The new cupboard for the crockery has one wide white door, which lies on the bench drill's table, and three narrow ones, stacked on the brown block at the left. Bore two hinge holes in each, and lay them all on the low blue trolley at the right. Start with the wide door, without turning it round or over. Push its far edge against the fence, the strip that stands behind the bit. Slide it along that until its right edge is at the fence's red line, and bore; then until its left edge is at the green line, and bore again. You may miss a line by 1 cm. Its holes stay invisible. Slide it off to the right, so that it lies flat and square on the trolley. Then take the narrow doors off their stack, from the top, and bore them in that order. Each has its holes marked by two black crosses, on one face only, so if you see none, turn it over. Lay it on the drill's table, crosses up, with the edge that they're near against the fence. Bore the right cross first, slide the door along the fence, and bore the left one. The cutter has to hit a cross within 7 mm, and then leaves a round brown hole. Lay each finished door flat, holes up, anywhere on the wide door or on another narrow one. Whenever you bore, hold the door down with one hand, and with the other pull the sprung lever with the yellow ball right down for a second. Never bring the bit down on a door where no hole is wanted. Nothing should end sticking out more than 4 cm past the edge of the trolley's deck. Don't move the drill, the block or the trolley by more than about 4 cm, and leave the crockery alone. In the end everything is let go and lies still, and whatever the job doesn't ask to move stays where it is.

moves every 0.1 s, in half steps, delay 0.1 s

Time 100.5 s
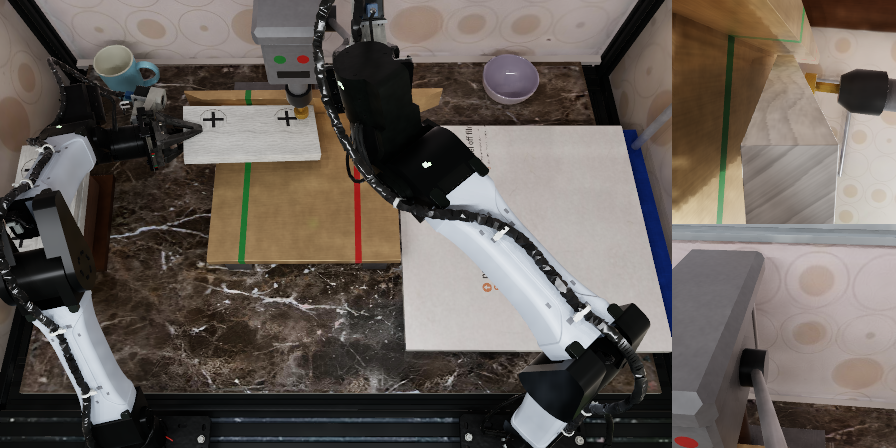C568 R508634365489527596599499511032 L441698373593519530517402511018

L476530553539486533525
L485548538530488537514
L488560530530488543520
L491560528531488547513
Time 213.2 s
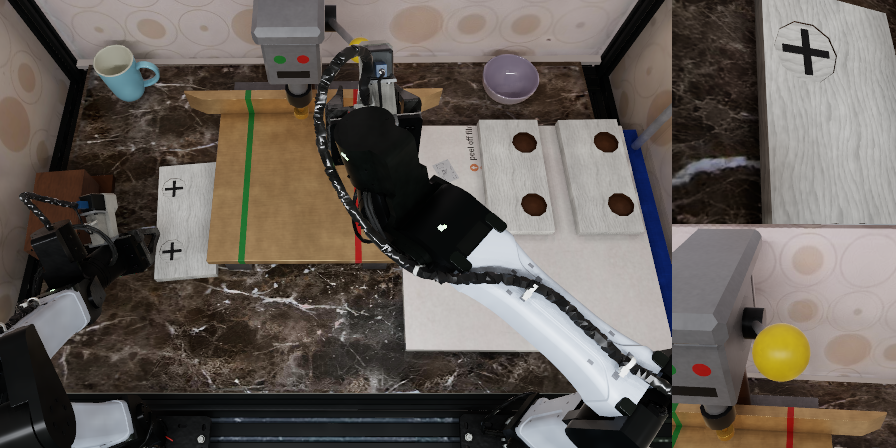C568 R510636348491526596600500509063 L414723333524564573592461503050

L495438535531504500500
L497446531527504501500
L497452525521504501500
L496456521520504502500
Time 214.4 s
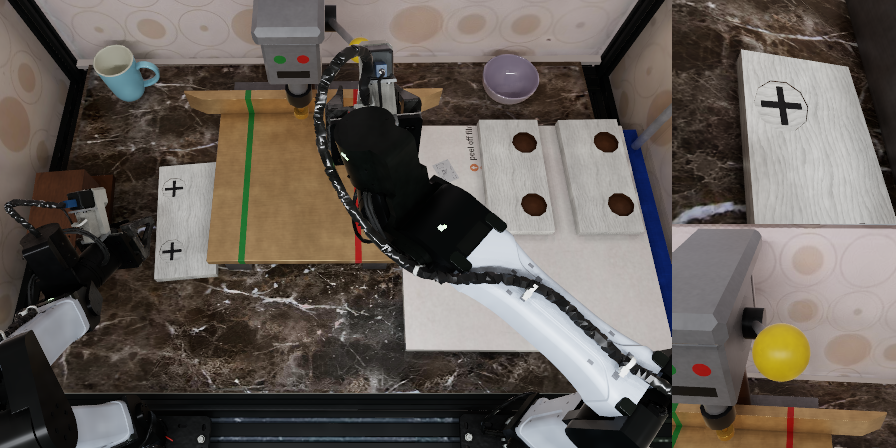C568 R510636348491526596600500509063 L413716337526552582592461495050

hold
L499506498
L500506497
L477532490466462509540
L454558481435424519540
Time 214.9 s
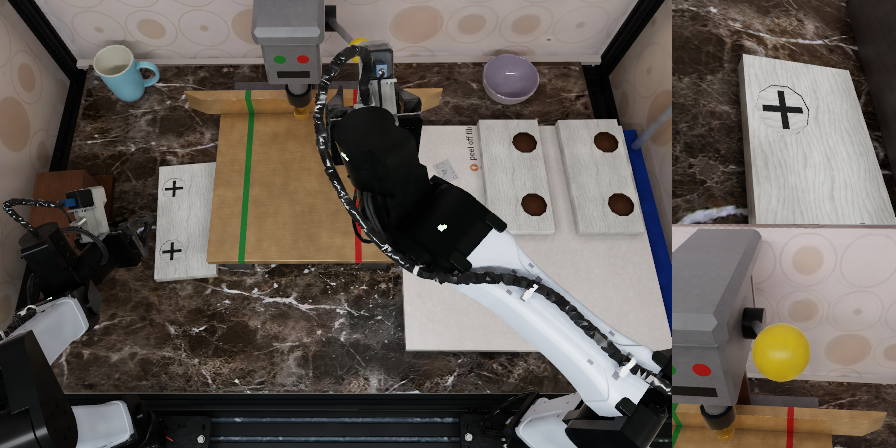C568 R510636348491526596600500509063 L412716337525552582592461497059

L467544494421408530524
L480522501419404540500
L491512508415404541500
L493524501408402539500
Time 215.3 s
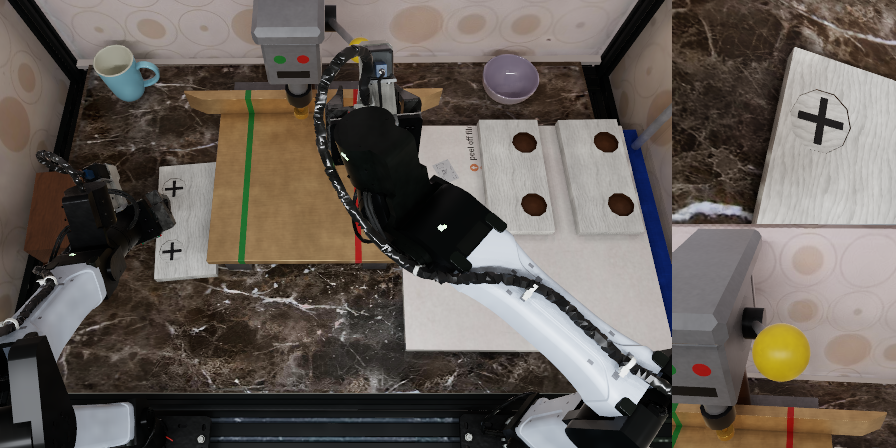C568 R510636348491526596600500509063 L416715345495574567591475534091

L487536529416402530500
L487538557425406522500
L482560574447422517500
L481582572462436513500
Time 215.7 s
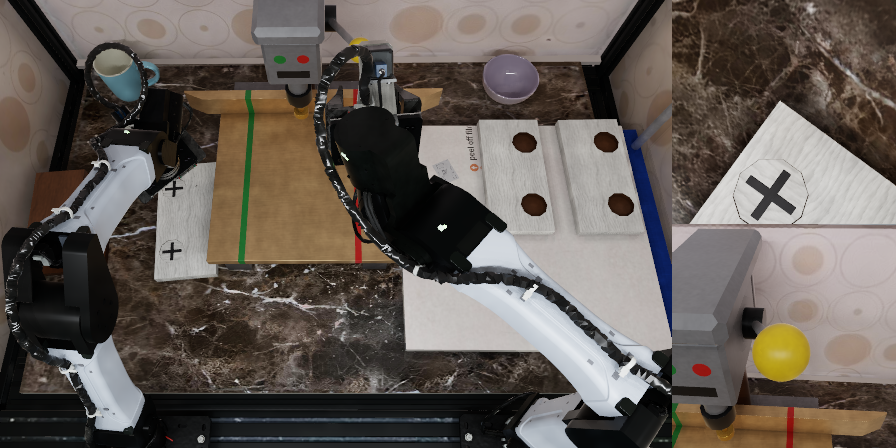C568 R510636348491526596600500509063 L421717367471589534571496570091

L480590501464458513500
L479586452466476515500
L479554427469486515500
L480528444479492515500
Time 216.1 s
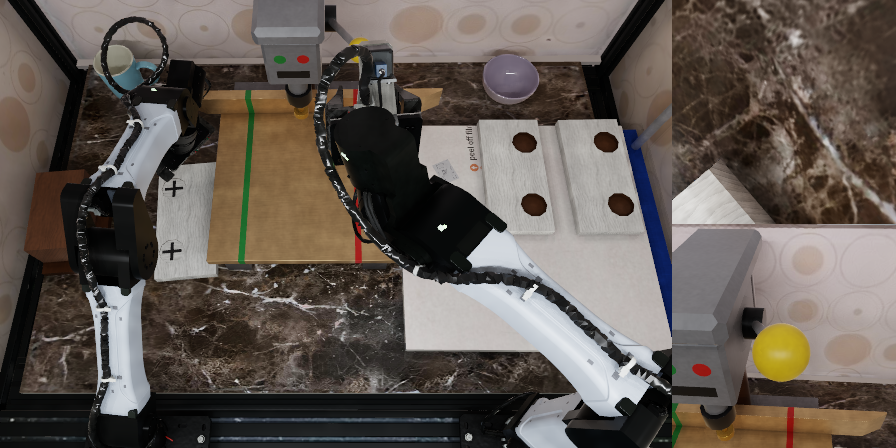C568 R510636348491526596600500509063 L420729376466592519556504583091

L483520457483494514500
L484528459483496514500
L485528450483496514500
L486526444486498514500
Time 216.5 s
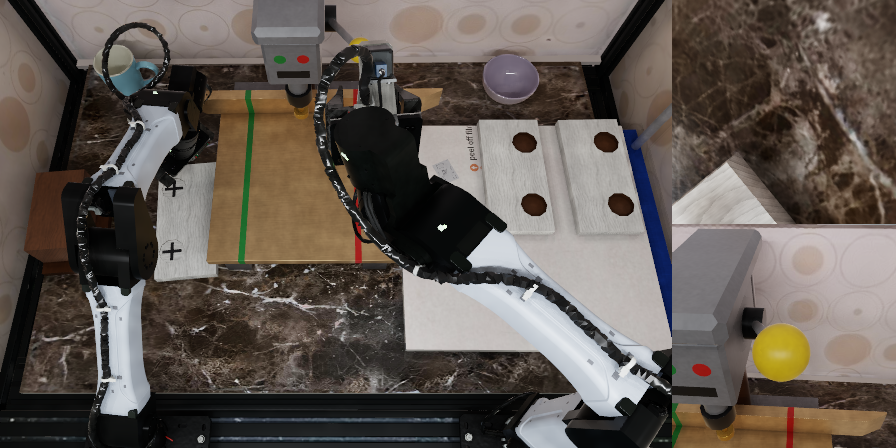C568 R510636348491526596600500509063 L420731374466592516554505584091

L488518440486498514500
L488510438486498511500
L490512436485498510500
L490512431482498509500
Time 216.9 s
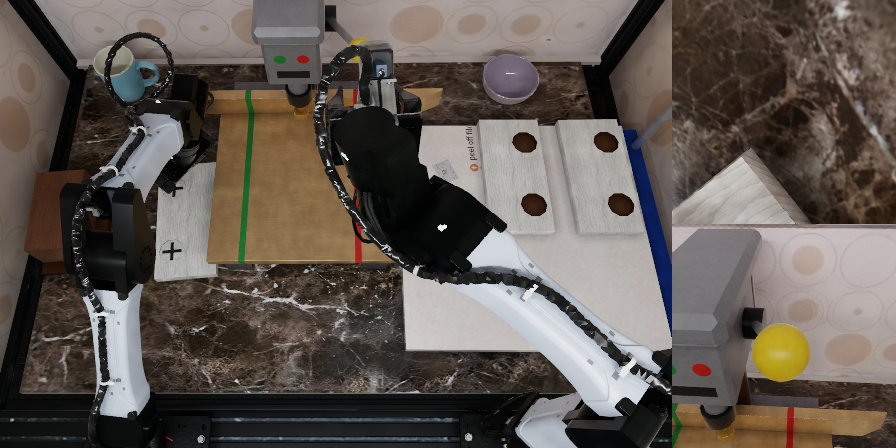C568 R510636348491526596600500509063 L420732372464591518554505584091

L492512429482498509500
L493512428482498509500
L492512427482498509500
L492512427483496508500
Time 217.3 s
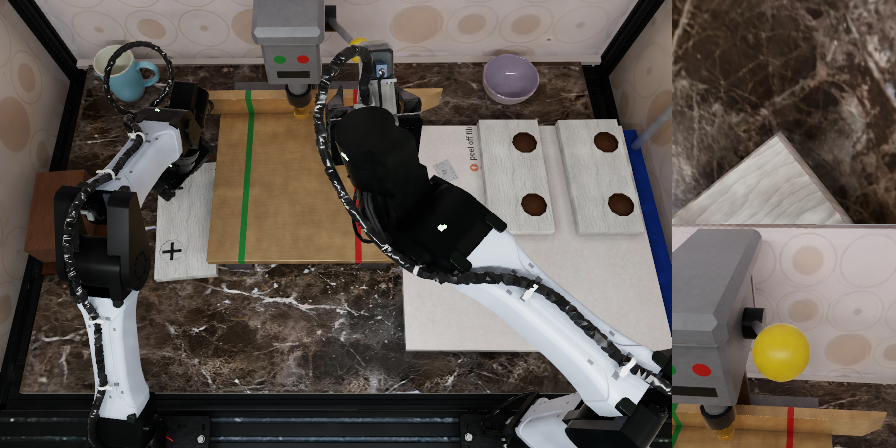C568 R510636348491526596600500509063 L419732368463591518554505584091

L493512428483496508500
L493512428482498507500
L495512424481498508500
L496514419478498508500
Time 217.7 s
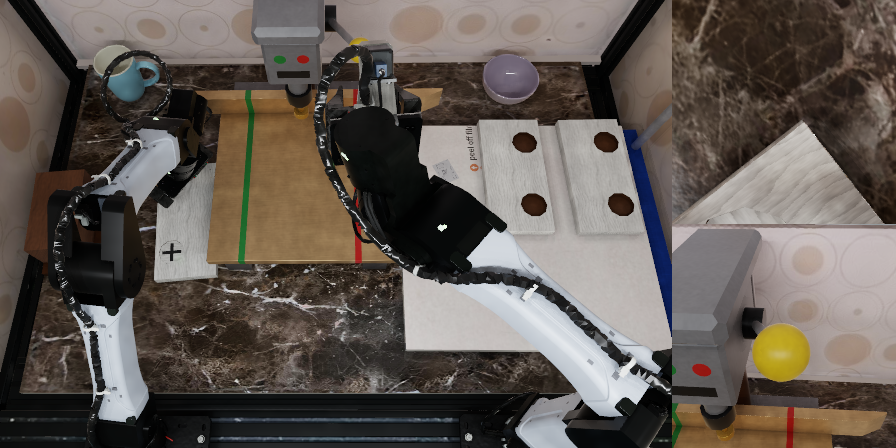C568 R510636348491526596600500509063 L419731365463591520553503585091

L496514419476498509500
L496514419475500507500
L495516424474500509500
L495516427474502509500
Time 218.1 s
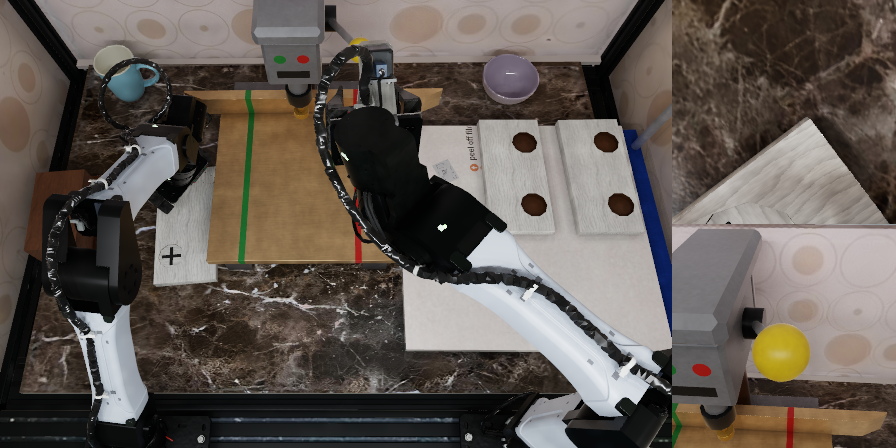C568 R510636348491526596600500509063 L419731363463591521552501586091

L496516431474502509500
L496516431474502509500
L492508437468502511500
L490500444464502509500
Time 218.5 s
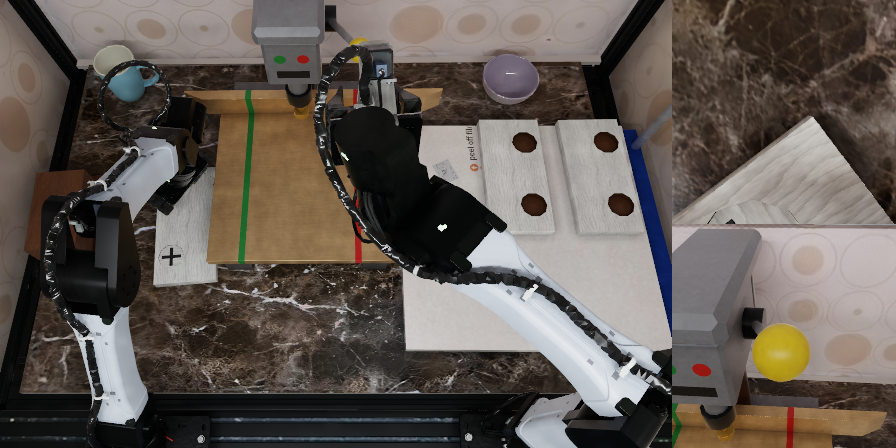C568 R510636348491526596600500509063 L419731362463590521552501586091

L493474482478512510500
L495450532499520511500
L498424530523546515500
L499404506538566518500
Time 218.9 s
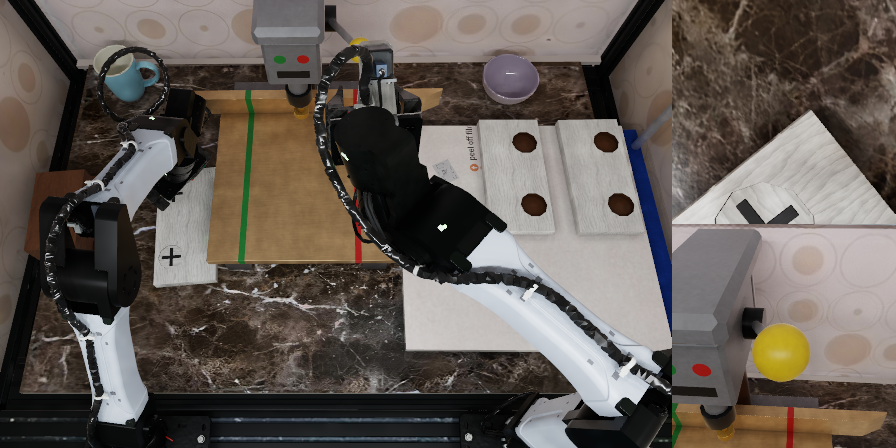C568 R510636348491526596600500509063 L420726363463591520556505582091

L504406448551586515460
L514404435563600508460
L519420441576606492476
L516434459581606483500
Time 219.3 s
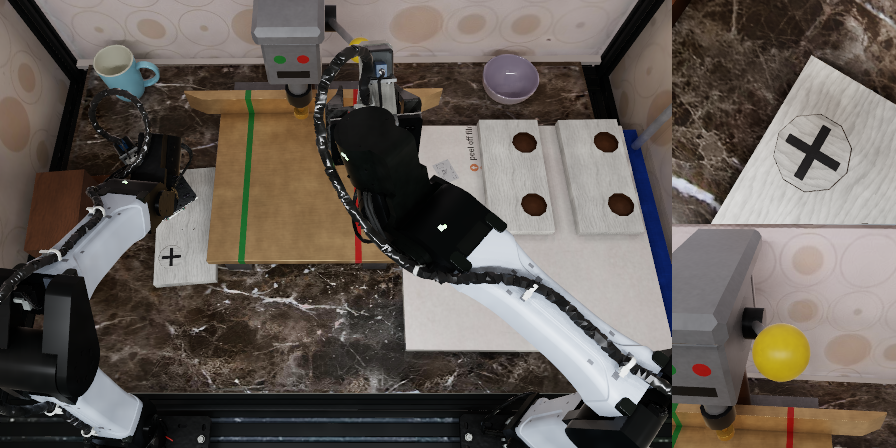C568 R510636348491526596600500509063 L421718347476584549584493554052

L496456473578592475500
L486470473572582475500
L481484482558562479500
L483490485545548482500
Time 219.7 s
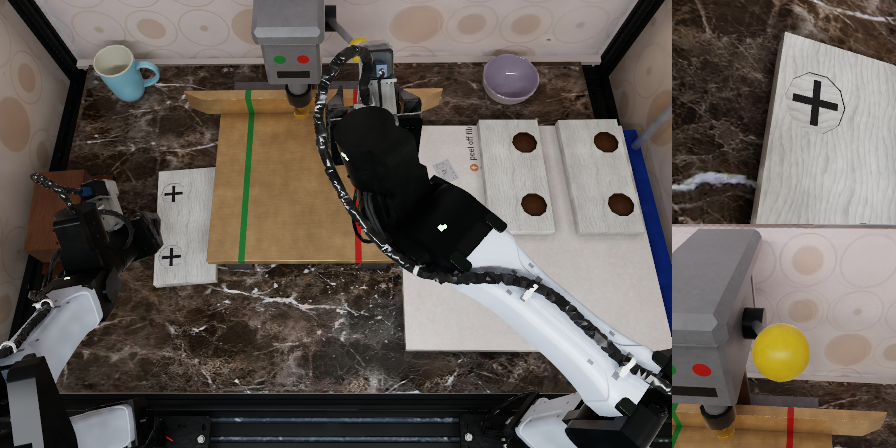C568 R510636348491526596600500509063 L413718336508567574593468519051

L503482503534536491500
L515482509524526498500
L520484509517518502500
L513488507513512503500
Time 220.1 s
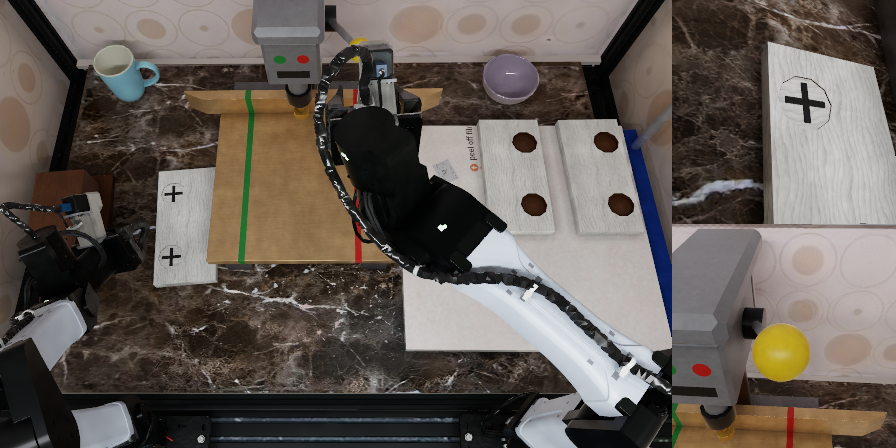C568 R510636348491526596600500509063 L411717334522556580591460503051

L508494504507508502500
L507498502505506503500
L504500502504504502500
hold
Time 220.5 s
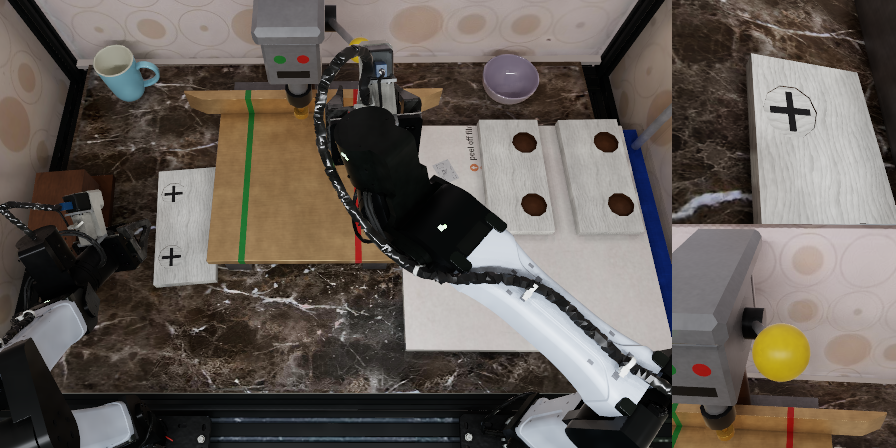C568 R510636348491526596600500509063 L412716335525553581592460498051

hold
hold
hold
hold
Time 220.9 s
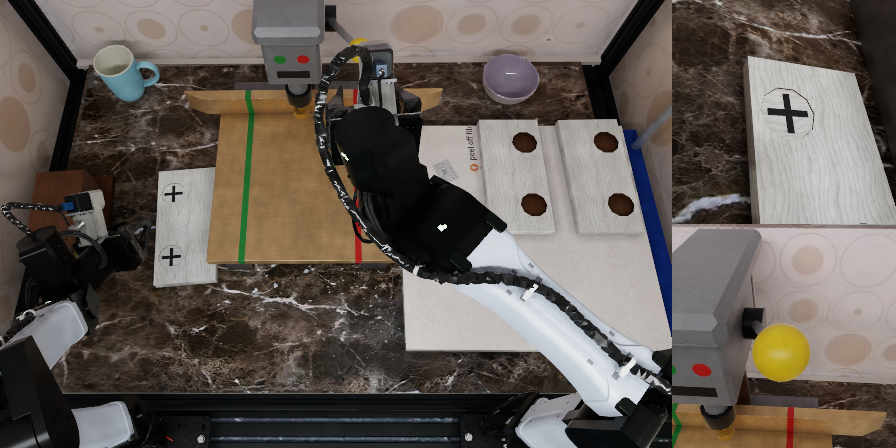C568 R510636348491526596600500509063 L412716335525552582592461497051

hold
L477528490469462510540
L454552481438426519540
L465538495424408530524
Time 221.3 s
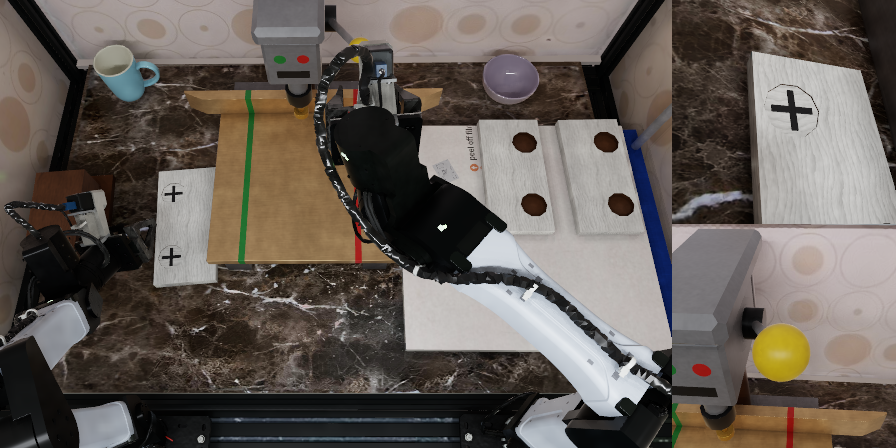C568 R510636348491526596600500509063 L413718335521558579593462503079

L469504512423402542500
L479486525424402543500
L484496515419398540500
L482512541424398530500
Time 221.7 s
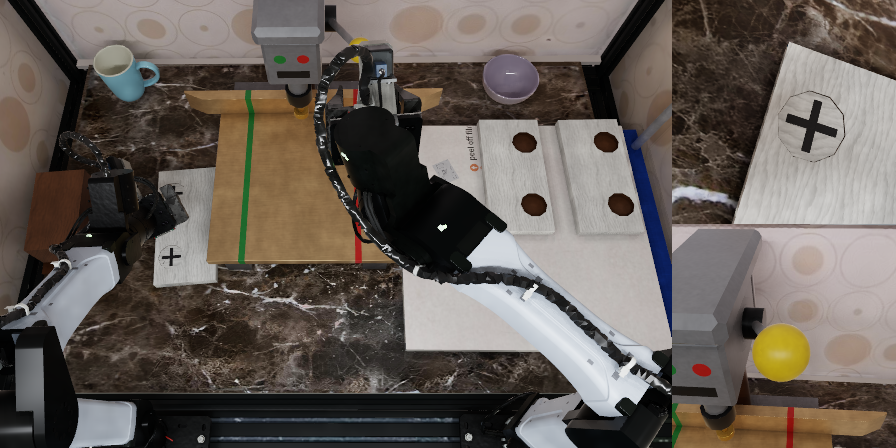C568 R510636348491526596600500509063 L419717346489581558589483541091

L483514571434400523500
L478536584454416517500
L476558576469430512500
L470566504472452513500
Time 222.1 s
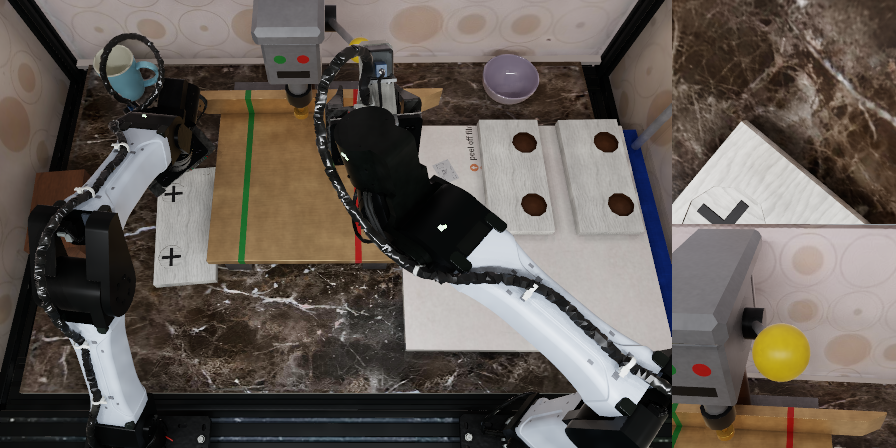C568 R510636348491526596600500509063 L423722370469591528567500574091

L469560461473470514500
L475542438474482513500
L475516450480488514500
L478510466487490513500
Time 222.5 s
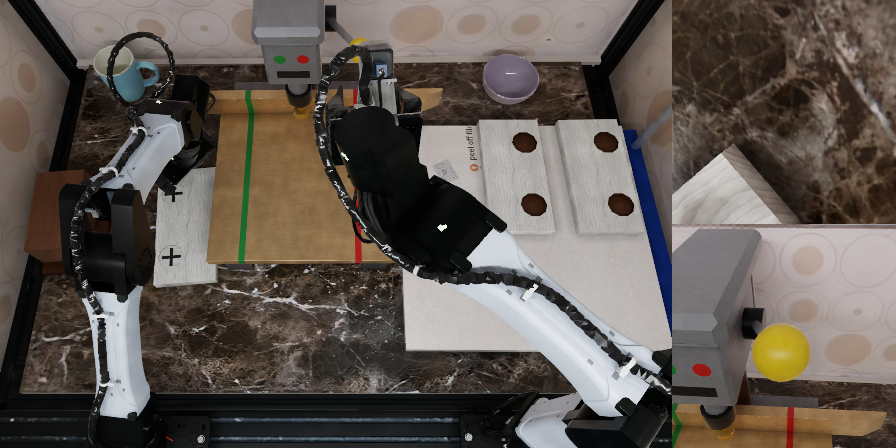C568 R510636348491526596600500509063 L421731371466592517557506582091

L478516466487492513500
L479516455487492513500
L481514448487494513500
L482508443489492512500
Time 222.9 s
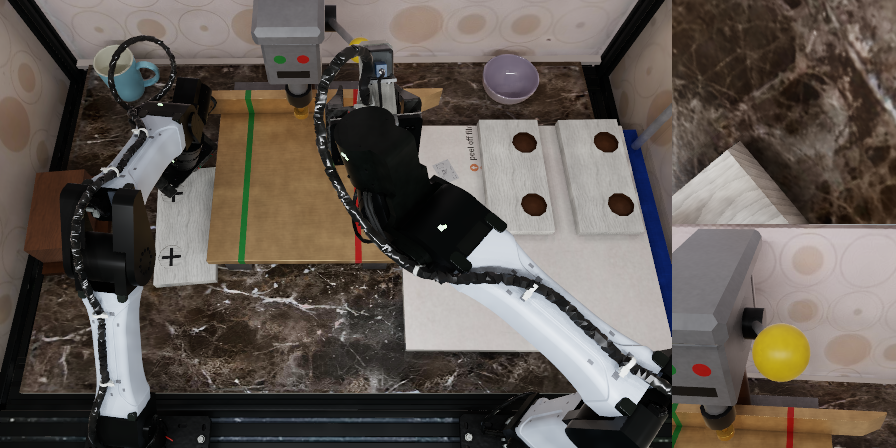C568 R510636348491526596600500509063 L421732370464592517556507582091

L485508437488492507500
L484508433485492507500
L483508429482492507500
L484508426481492505500
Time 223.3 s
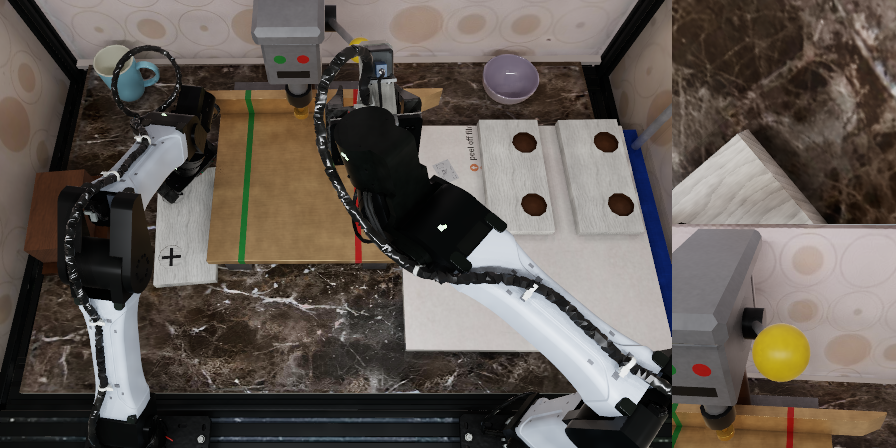C568 R510636348491526596600500509063 L422733368463591520557505582091

L482506427482492507500
L481504425481490505500
L481504423481490505500
L481504420479490506500
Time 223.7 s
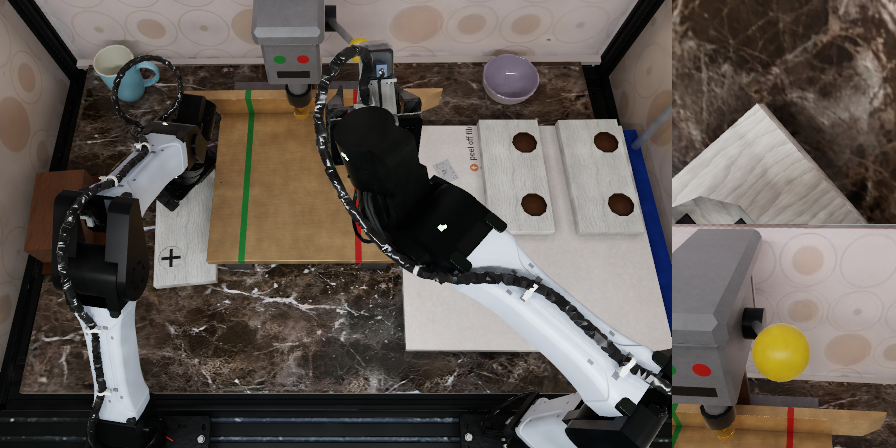C568 R510636348491526596600500509063 L422733364463590521557504582091

L482506417479492506500
L482506414477492506500
L484506413475494507500
L485508412475494507500
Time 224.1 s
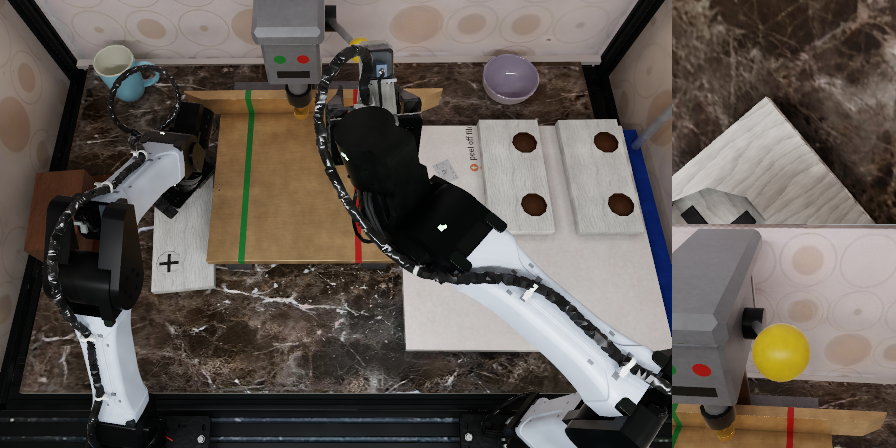C568 R510636348491526596600500509063 L422732361463590522555502583091

L484508410475494507500
L484508410472494507500
L484508413472496507500
L484508420472496507500
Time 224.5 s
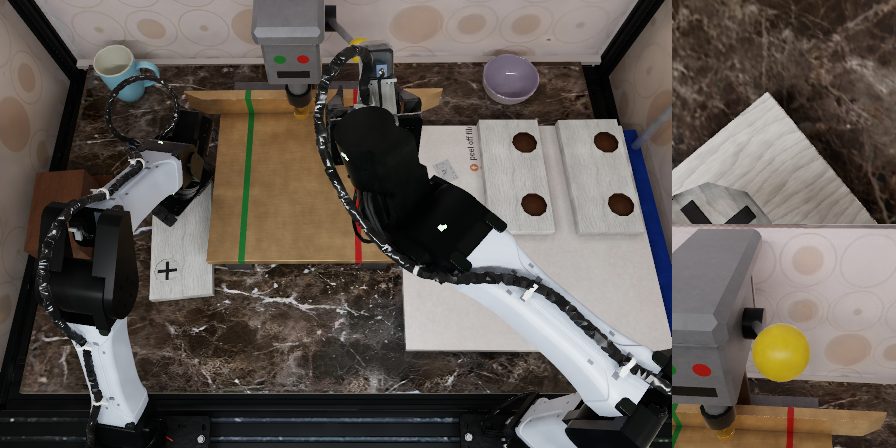C568 R510636348491526596600500509063 L422732357463590523554501584091

L484508426472496507500
L484508433472496507500
L484508433472496507500
L483506463472496507500
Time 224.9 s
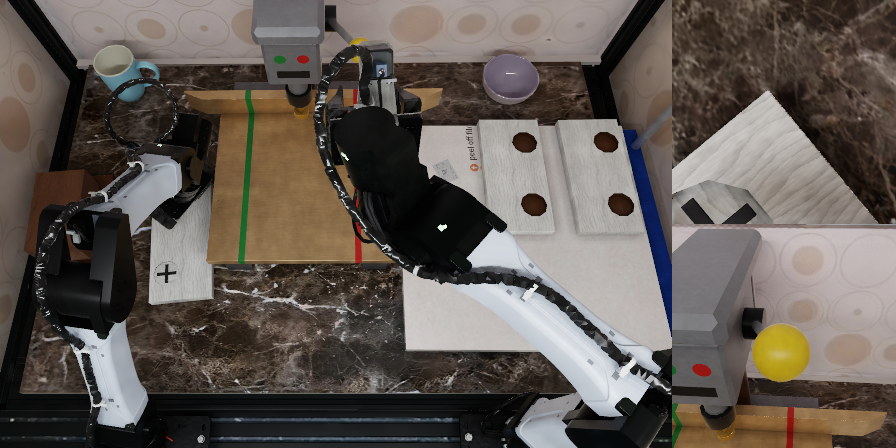C568 R510636348491526596600500509063 L422732356463590523554501584091

L479504494472496507500
L478496502469498510500
L478490505471498508500
L481458531491508508500
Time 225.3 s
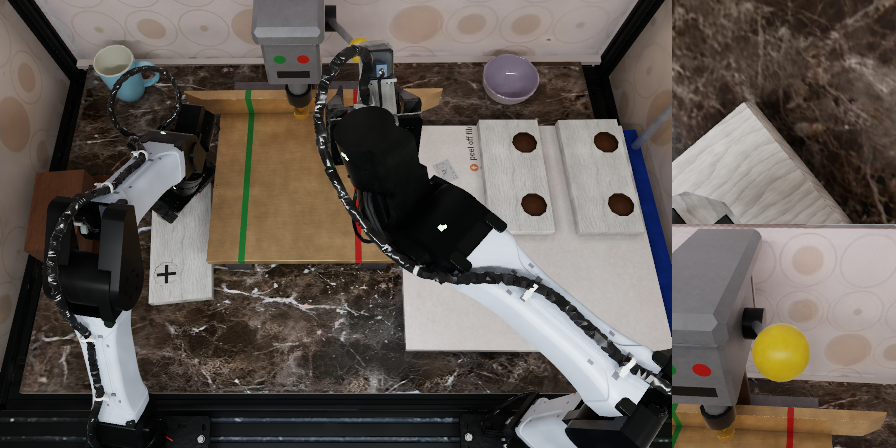C568 R510636348491526596600500509063 L422733359463591517554507584091

L485430561509516508500
L489404537530542512500
L490390503544562516500
L496394441554584513460
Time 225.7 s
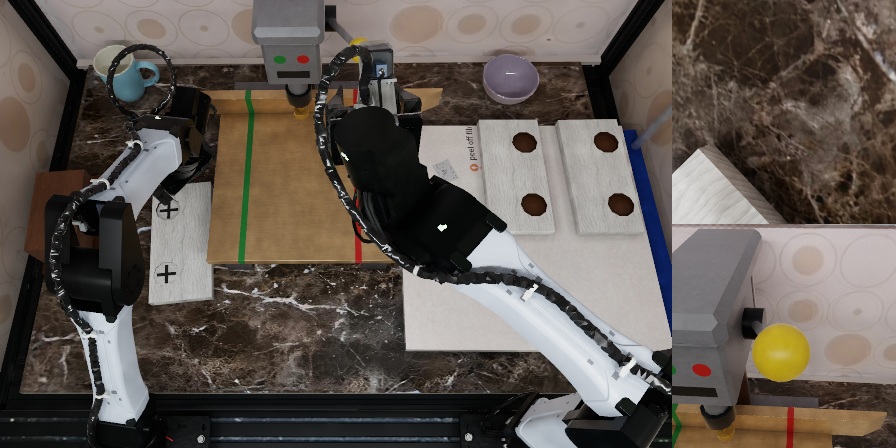C568 R510636348491526596600500509063 L421727363464590525564505577091

L507386432568596504460
L510398448582602490476
L512412467587602481500
L492438481582590474500
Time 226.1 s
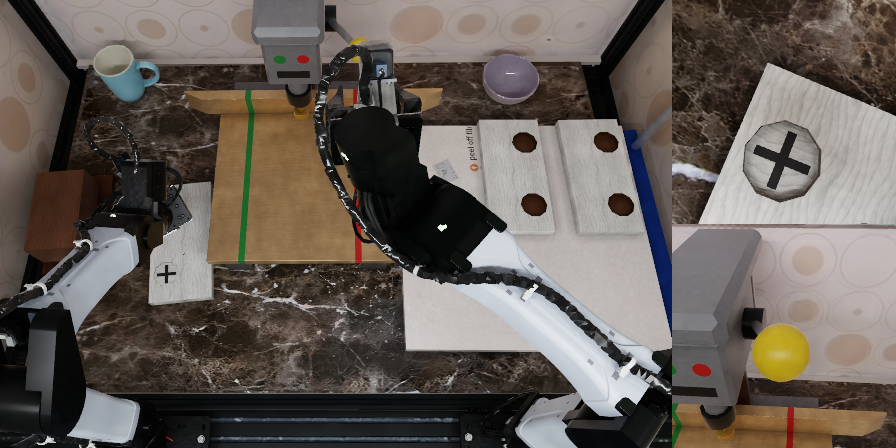C568 R510636348491526596600500509063 L421719342485581557590487543051

L481454482575580472500
L474466493559558478500
L477472498547544482500
L496468514536532491500
